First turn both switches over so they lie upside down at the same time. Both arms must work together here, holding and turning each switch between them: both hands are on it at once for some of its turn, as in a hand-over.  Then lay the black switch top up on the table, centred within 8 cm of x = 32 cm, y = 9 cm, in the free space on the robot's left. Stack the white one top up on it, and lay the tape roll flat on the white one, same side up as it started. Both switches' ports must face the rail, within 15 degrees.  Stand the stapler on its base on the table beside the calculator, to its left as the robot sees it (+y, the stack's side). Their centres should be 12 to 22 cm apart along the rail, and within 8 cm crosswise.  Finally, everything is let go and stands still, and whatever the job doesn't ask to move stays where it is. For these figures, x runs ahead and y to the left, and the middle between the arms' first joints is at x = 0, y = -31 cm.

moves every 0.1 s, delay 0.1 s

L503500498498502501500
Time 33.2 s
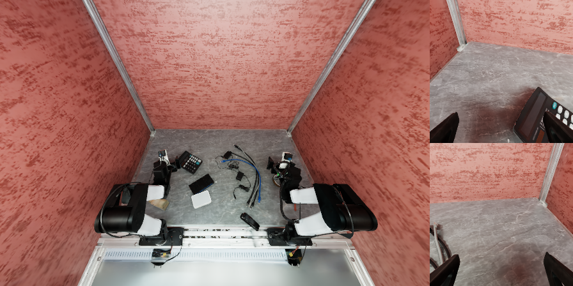C551 R598669360513518598599500487092 L435675363485532594598492518093

L506501497496503502500
L514501493492507504500
L522498491489511506500
L529497489486515508500
L532498488484517510500
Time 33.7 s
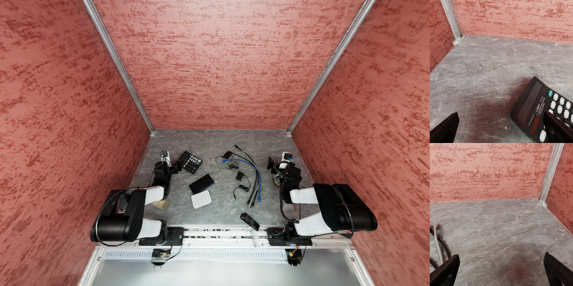C551 R598669360513518598599500487092 L438676360489540591599496513093

L533502487481518511500
L532505484480518511500
L531506483479518511500
L530506481479518511500
L531505481479518511500
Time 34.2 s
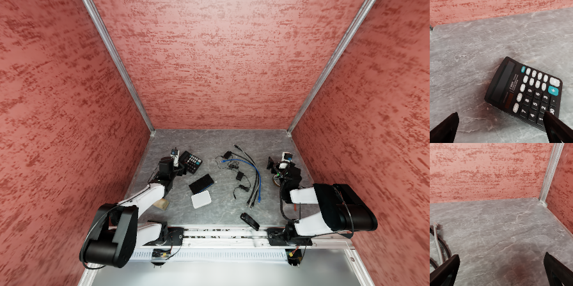C551 R598669360513518598599500487092 L450676356502558581599508491093

L530504480479518511500
L530503479479518511500
L528504479479517511500
L528508478478517511500
L527509476478517511500
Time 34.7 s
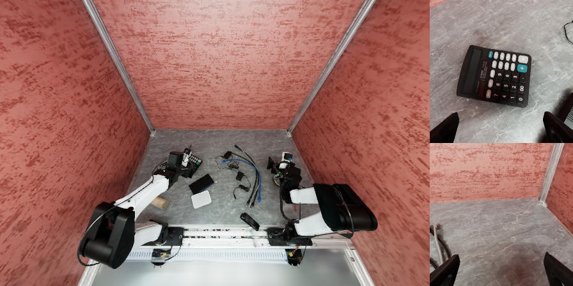C551 R598669360513518598599500487092 L463676350510576564593516467093

L526508476478517511500
L526506476478517511500
L526505476478517511500
L525506474478517511500
L524508473478517511500
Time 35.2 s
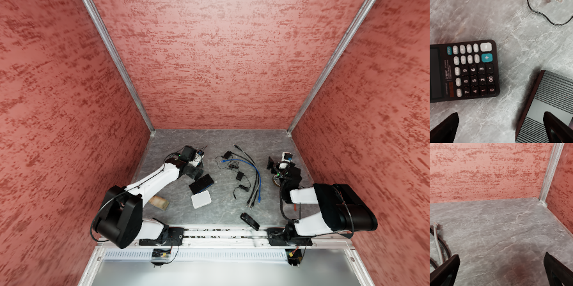C551 R598669360513518598599500487092 L475678344511590542581516444093

L523509472477517511500
L514507477483512508500
L512506478484511508500
L510506479485510508500
L514506482485510507500
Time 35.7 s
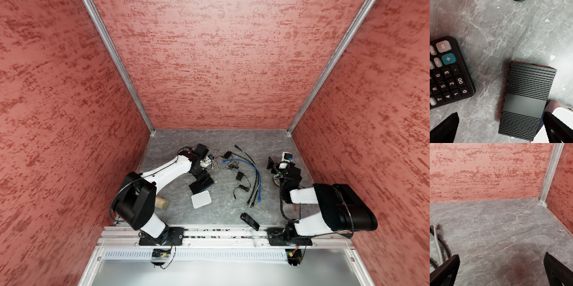C551 R598669360513518598599500487092 L483681338507597522569511429093

L509505484488508506500
L505504484489507505500
L504502485490506505500
L506502487490506504500
L507502487491506504500
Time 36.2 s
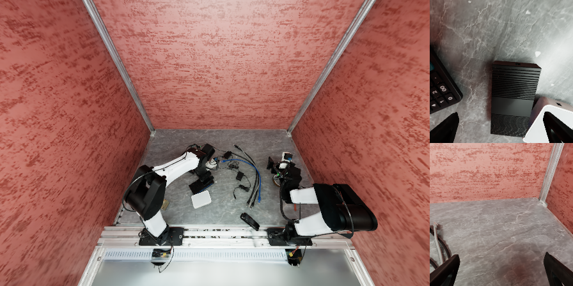C551 R598669360513518598599500487092 L487683336503599511563507422093

L505502486491506504500
L504502486491506504500
L504502487491506504500
L502501489492504504500
L500499490494503503500
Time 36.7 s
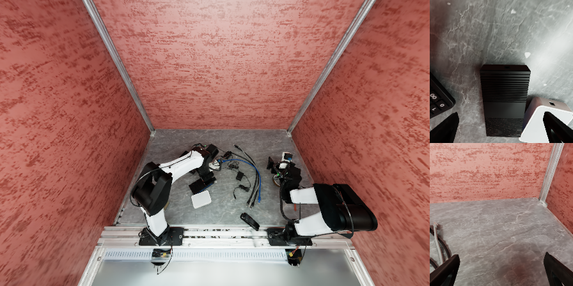C551 R598669360513518598599500487092 L490685334501600506558504419093

L498498490495502502500
L498498490495502502500
L498498491495502502500
L498498491495502502500
L498498491496502502500
L498498492496501502500
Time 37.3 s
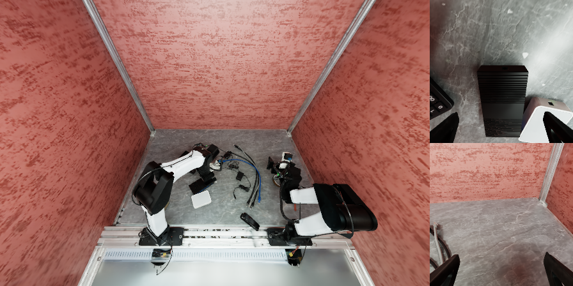C551 R598669360513518598599500487092 L491685334500600505557504418093

L498498492496501502500
R494497500501498501500 L498506493495501502500
R489494500502495501500 L497515495495500502500
R477487500504489503500 L496523495495500502500
R464480501506484505500 L495528495495500502500
R466480500506485505500 L495523493495500502500
R463478500506483506500 L496520493495500502500
R461477500507482507500 L496518493496500502500
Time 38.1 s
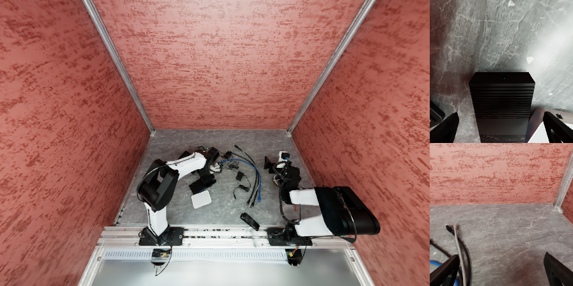C551 R591666360500515599600503500092 L491692334499600503557503418093

R464477500507483507500 L494517492495500502500
R460473499508482507500 L493517490495500502500
R459466498509481508500 L493517490495500502500
R462464498510482508500 L493514490495500503500
R461461496511481508500 L494512491495500503500
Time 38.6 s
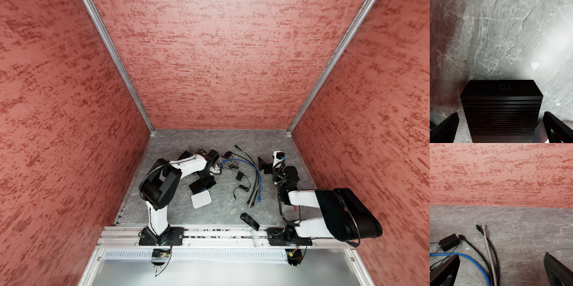C551 R578662358479511597597509520092 L491697334500600503557503418093

R460462494510480508500 L493510490495500503500
R463464493510482507500 L493509490494500503500
R462460491511481507500 L492507489494500503460
R460460488510480507500 L493506490494500503460
R464462488510482507500 L493505490495500503479
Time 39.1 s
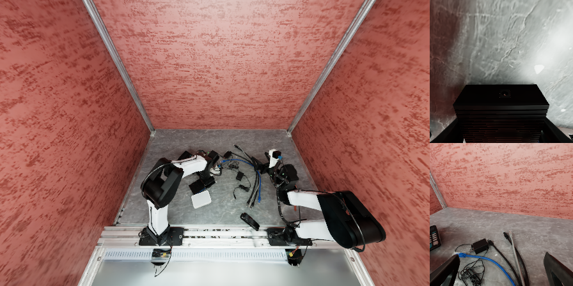C551 R565656355458504590590513542092 L491699334499600503557503418070

R464461485510481507500 L493504490495500503487
R464462482509479507500 L493504490495500503487
R468464483509482506500 L493504490495500503487
R467462480509480506500 L494499491495500502490
R465463476509479506500 L495493492496501502490
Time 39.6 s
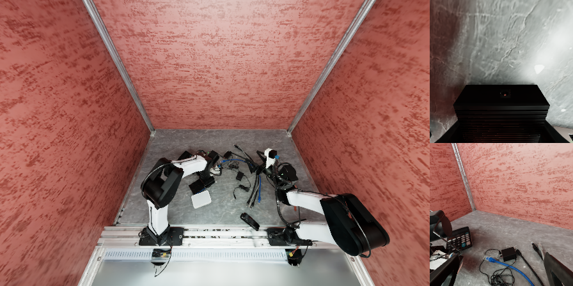C551 R553648350438496578577515562092 L491699334499600503557503418067

R470466478508481506500 L496491493496501502490
R470465474508480506500 L498477494497501500490
R470465471508479506500 L500464495498501499490
R474467474508482505500 L501461496500502498490
R474466471508480505500 L504453495502503492490
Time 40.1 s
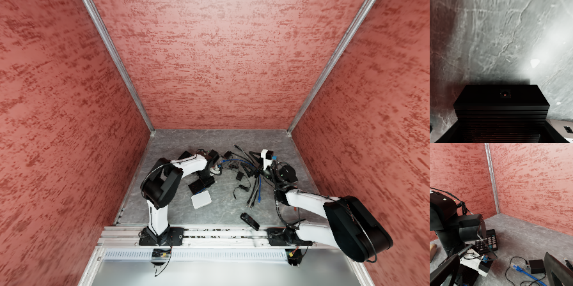C551 R542641341421489561559515579092 L490696333499600501557501418067

R474467468508479505500 L505449491503505488490
R477470471507481504500 L504456491503505489490
R478470467507480504500 L505456488503506486490
R478470463507479503500 L506458485503508484490
R482473467507482503500 L504465485502507485490
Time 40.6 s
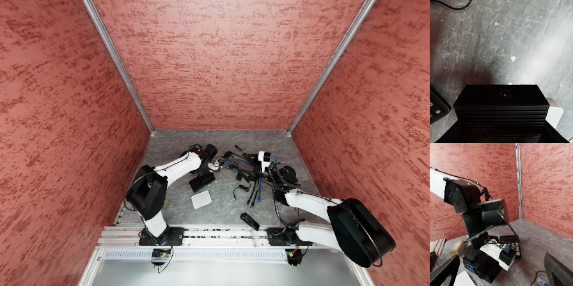C551 R533635331410484540539512591092 L493681332513599507553499415067

R482473465507480503500 L506461484503508483490
R483475463506479502500 L508459483503509481490
R486478468505483502500 L507466485502508484490
R488478469505484502500 L509462484504509481490
R489480471504485502500 L510459483504510479490
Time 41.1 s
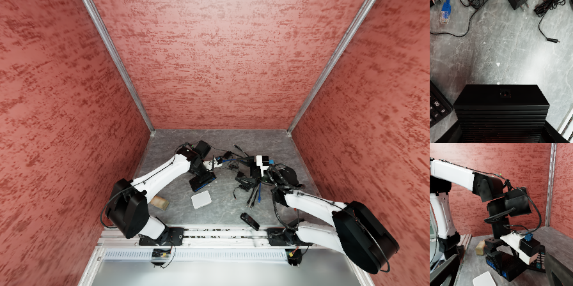C551 R527629318403481517516507598092 L495668328532594510545494411067

R491482479503488502500 L509466485503508482490
R493484484503491502500 L512459487505509480490
R495486488502493501500 L514456485505510478490
R496488491502495501500 L512463487505509481490
R497489494501497501500 L514458486506509479490
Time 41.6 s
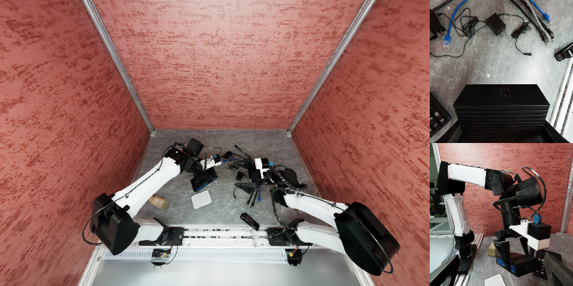C551 R525627312402480505504503600092 L497657324551585511537490408067

R498490496 L517455485507510477490
R499490497 L516461488506509480490
R499491498 L518456488507510478490
R499492499 L520452487508511476490
R498492499 L518457489507509478490
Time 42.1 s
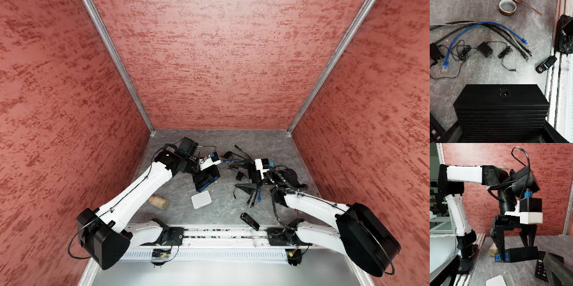C551 R524626311402480503503502600092 L500647321566574511529488405067

R498492499 L519451488509510476490
R499492499 L521448487509510475490
R499492499 L519454489507509478490
R498492499 L521450487508509476490
R498492499 L521450486508510476490
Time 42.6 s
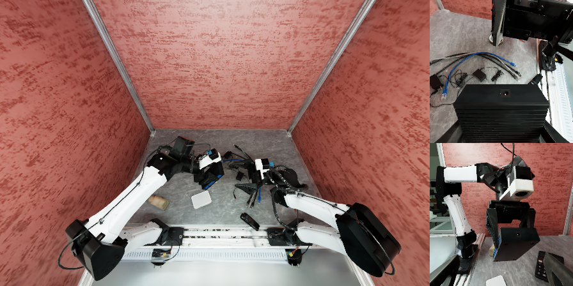C551 R524626311402480503503502600092 L506634318582556509518490402067

R498493499 L521451486508510477490
R499493500 L520452485508510479490
R499493500 L518456486507509481490
R499493500 L515461487507508483490
R499493500 L512463488506507484490
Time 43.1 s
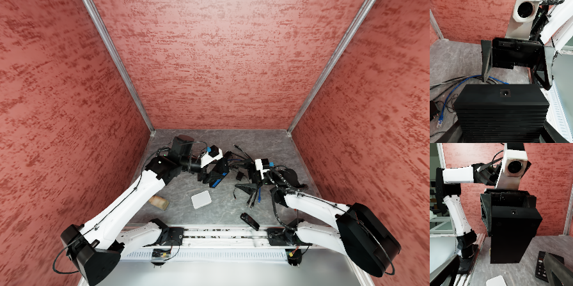C551 R524626311402480503502502600092 L512624315592540506510491401067

R499493500 L510466489506507486490
R499493500 L509468489507506487490
R499495499 L508469489507506488490
R499498500 L507470488507506488490
L507470489507506489490
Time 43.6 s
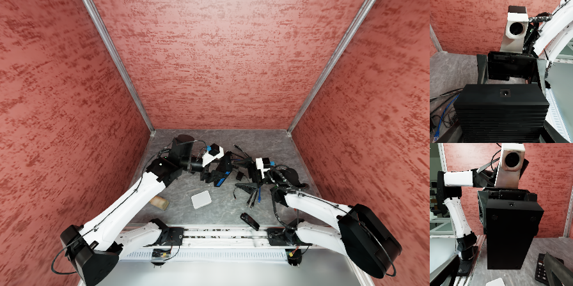C551 R524624311402479502502502600092 L515620314595531504507492401067

L506472489507506490490
L504475489506505491490
L503477490506505492490
L502479490505505493490
L501480490506505493490
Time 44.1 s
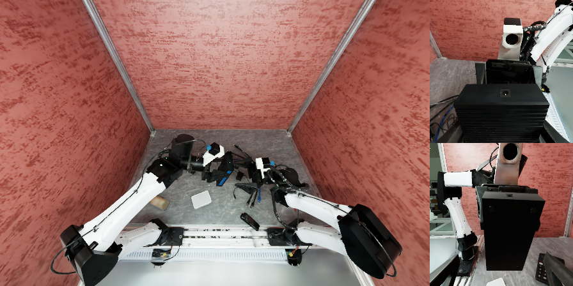C551 R524624311402479502502502600092 L516617314596527503506493400067

L501480491506504493490
L501480491506504494490
L501480491505504494490
L501480491506504494490
L501480491506504494490
L501480491506504494490
L501480491506504494490
L501480491506504494490
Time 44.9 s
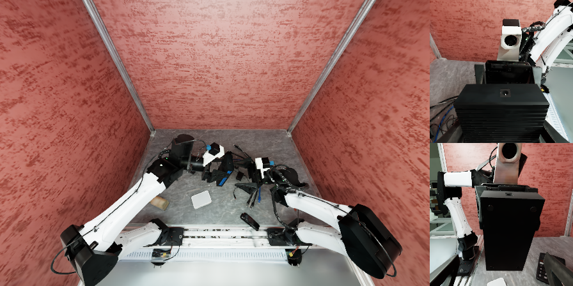C551 R524624311402479502502503600092 L516617314596527503505493400067

L501482492505504494490
L501486494504503496490
L501491498502501498490
L501496500
L500496500
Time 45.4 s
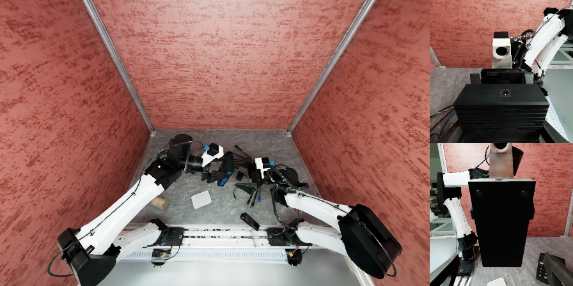C551 R524624311402479502502503600092 L517613312597522501501497400067

L500496500
L500496501
L500496500
L500496501
L500496501
L500496500
L500496501
L500496501
R492502504500502501500 L500496501
R484503509500504502500 L500496501
R479503509499504501500 L500496501
R479502510500505500500 L500496500
R482498507501504500500 L500496501
R482499506501503500500 L500496501
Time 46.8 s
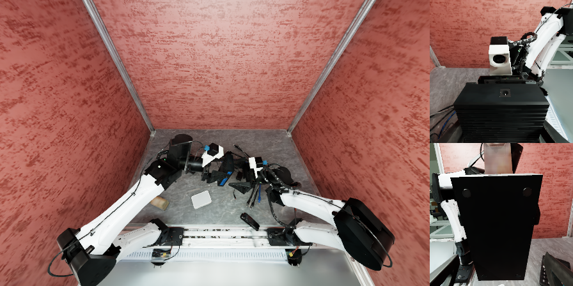C551 R517624311403478503502505600092 L517613312597522501501497400067

R484502506 L500496500
R486503505 L500496500
R491502504 L500496501
R494502503 L500496501
R496503503502501499460 L500496500
